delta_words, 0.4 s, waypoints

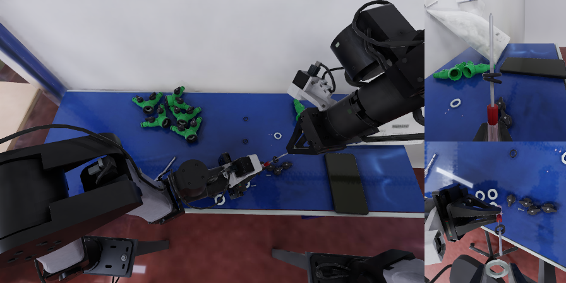R 151 361 158, -39 92 -1, 89 38 26, 22. L 99 471 154, 94 13 32, 30 13 -94, 10. Camera 549, -3 90 43, 100 4 0

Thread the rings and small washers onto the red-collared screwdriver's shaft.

R down 10 near 2 tipnear 1 close 7 L right 0 tipaway 0 close 10
